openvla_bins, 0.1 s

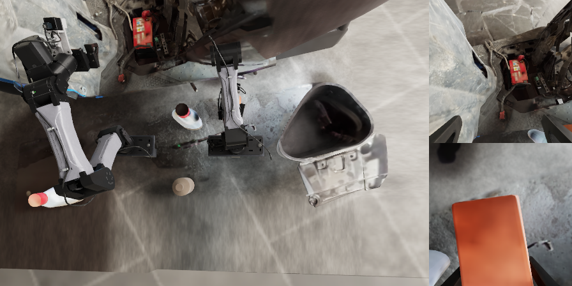R 82 -160 1251, 11 -22 97, 98 21 -7, 57. L -401 -286 816, 5 -70 71, 100 -1 -8, 92. Camera 1362, -7 -13 -99

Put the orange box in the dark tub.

130 135 122 123 133 146 43 128 149 131 112 127 125 255
